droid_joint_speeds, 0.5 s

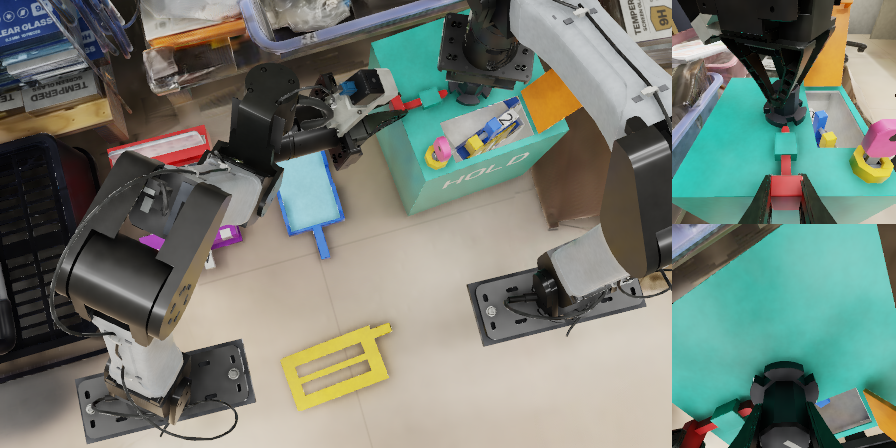R joints 10 93 67 -64 0 32, 277 -203 274, 0 0 -100, -39 -92 0, 30. L joints -38 110 38 49 44 16, 264 -102 263, 10 -95 -28, -99 -11 0, 20. Camera -8 36 1157, 16 -4 -99, -23 -97 0

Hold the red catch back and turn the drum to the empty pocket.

[0.01, 0.00, 0.00, 0.00, 0.01, -1.63, 1.00, -0.03, 0.02, 0.03, 0.00, -0.03, -0.02, 1.00]
